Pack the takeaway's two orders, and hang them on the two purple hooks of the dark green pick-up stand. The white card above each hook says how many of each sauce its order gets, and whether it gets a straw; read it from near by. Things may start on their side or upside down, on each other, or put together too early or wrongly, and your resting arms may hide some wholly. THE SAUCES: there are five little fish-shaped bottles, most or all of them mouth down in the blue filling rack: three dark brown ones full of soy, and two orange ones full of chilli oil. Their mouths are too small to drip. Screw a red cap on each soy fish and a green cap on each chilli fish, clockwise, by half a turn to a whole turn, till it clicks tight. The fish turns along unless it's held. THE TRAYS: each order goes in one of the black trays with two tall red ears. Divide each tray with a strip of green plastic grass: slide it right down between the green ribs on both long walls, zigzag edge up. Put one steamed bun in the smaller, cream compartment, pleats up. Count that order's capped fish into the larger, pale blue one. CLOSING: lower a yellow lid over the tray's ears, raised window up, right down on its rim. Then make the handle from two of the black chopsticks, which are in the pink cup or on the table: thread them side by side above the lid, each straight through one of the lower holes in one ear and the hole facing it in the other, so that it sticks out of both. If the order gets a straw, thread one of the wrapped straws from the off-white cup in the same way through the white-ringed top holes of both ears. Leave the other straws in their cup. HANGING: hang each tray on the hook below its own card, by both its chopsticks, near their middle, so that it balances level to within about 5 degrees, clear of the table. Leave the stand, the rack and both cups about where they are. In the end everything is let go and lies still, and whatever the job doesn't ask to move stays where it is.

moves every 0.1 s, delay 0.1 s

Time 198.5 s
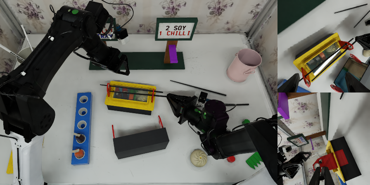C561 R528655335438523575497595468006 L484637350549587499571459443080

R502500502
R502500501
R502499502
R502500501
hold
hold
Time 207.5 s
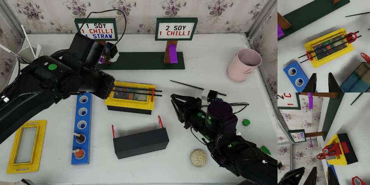C561 R532643326452540578531591472017 L475636330529582549588497453019

R556544465473486438500 L487525512535475491500
R558539461471480441500 L492517512537476488500
R559531458470475446500 L492512511537476486500
R557526457467470451500 L493502513534478487500
R556522456465466456500 L494494514530481487500
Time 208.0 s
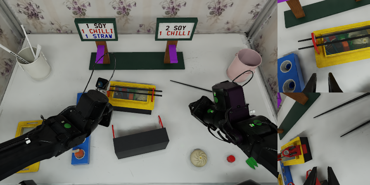C561 R550651319480583553583543464017 L470657325518564575596504473019

R554518455463461463500 L496485516523485489500
R553514454461459469500 L496483514517489492500
R550509454460457477500 L496482512512492494500
R547506455459457483500 L496488507508494497500
R536503460466464490500 L495494504505495499500
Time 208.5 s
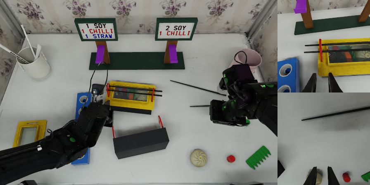C561 R571656308500600505600500499017 L470654329515549586599499483019

R526500465472470495500 L495497503504496500500
R515498473481480497500 L495499502503497500500
R508497480487487498500 L496501500
R505497485491493499500 L498501500
R504498487493496499500
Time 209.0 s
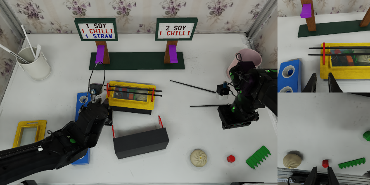C561 R575656303503599490598499519017 L469654330513546588599499486019

R503498489494498499500
R503498490494499499500
R503498491495499499500
R502499494497500499500
R501500496
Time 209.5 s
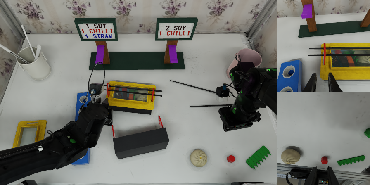C561 R576655301504599486598499521017 L469654330512545588599499486019

hold
hold
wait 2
L501502504
L502504509
L504506516
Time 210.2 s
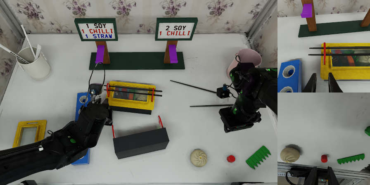C561 R576655301504599485598499521017 L469655330512547588599500486019

L506503520
L506497523502501498500
L506491519503501497500
L507491516504502497500
L506492515503502497500
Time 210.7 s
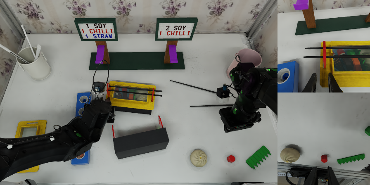C561 R576655301504599485598499521017 L470659335512549587599501486019

L505495515503501498500
L504494516503501498500
L505493514503501498500
L504492514503501498500
L504492514503501498500
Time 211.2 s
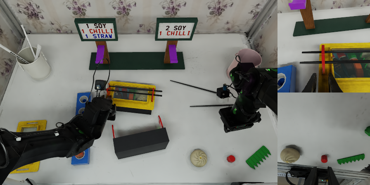C561 R576655301504599485598499521017 L471661337513549586599501485019

L503492512503500498500
L503492510503500498500
L503491508503500498500
L503491508503500498500
L503491508503500498500
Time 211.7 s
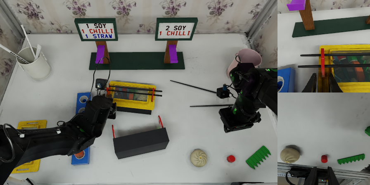C561 R576655301504599485598499521017 L471661338513548587599500485019

L502492507
L502493506
L501495504
L501497502
hold
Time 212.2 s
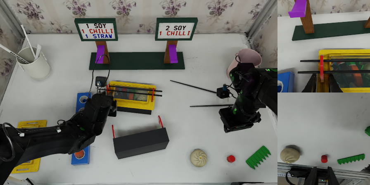C561 R576655301504599485598499521017 L472659340513546588599499486019

hold
hold
L499501500499500500481
L499501500499500500481
L499501499499500501495
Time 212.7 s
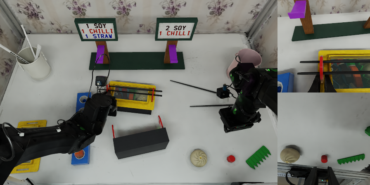C561 R576655301504599485598499521017 L472659340514546588599499485004

L500501499
hold
hold
L499495499
L499489499
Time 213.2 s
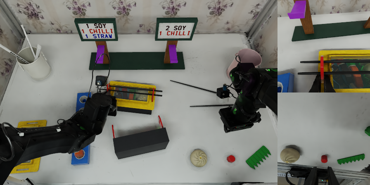C561 R576655301504599485598499521017 L472659341514546588599499485004

L499477498
L500466498
L511462501502499499498
L523461505504498497498
L536467509505496495498
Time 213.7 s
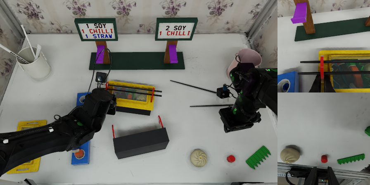C561 R576655301504599485598499521017 L473653340511551585599504485004

L544474510506494494498
L545484511505492494498
L542490510504491495498
L540488510505490495498
L541484512506489494498
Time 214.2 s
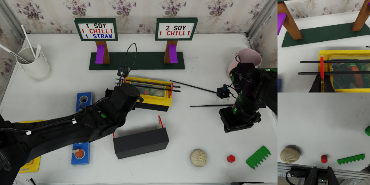C561 R576655301504599485598499521017 L493652343509552585599504487004

L528482510507490493498
L527483510507490493498
L529485510506490494498
L535485512506490494498
L532485515506491494498
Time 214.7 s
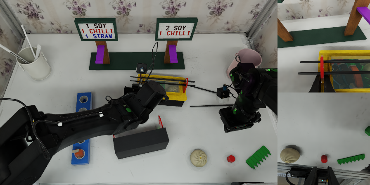C561 R576655301504599485598499521017 L505651346505550586600503493004

L524485514506492495498
L516485516506493495498
L509486516506494496498
L503486516506494496498
L500485517506494495498
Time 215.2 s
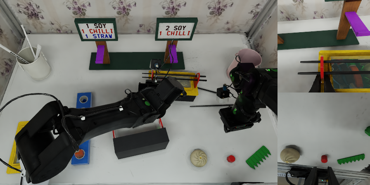C561 R576655301504599485598499521017 L514651349504551586600503494004

L499484518506495495498
L499483518506495495498
L501483514506496495498
L503484513506497495498
L503485513506497495498
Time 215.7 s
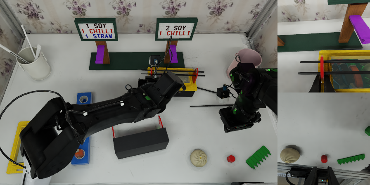C561 R576655301504599485598499521017 L513651354502550587600503496004

L503486512506497495498
L503485511506497495498
L503485509506498495498
L504484508506498495498
L504483508506498494498
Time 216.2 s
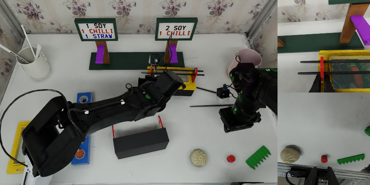C561 R576655301504599485598499521017 L513652355501550586600504496004

L504483508506497494498
L504484507506497494498
L503487506505498495498
L501492504504498497498
L499496501502498498498
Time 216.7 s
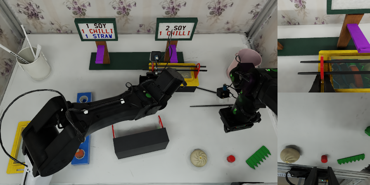C561 R576655301504599485598499521017 L514648356503546589600500497004

L498498500
hold
hold
hold
hold
